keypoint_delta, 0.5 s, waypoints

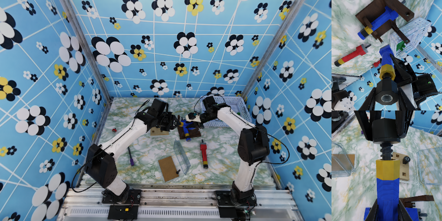R 129 722 482, -83 56 -5, -20 -20 96, 26. L 59 659 450, 70 65 30, 13 -53 84, 28. Camera 896, 0 77 64, 100 0 0

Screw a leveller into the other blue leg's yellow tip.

R500500501495495523505505474 L512512507495515477503485523
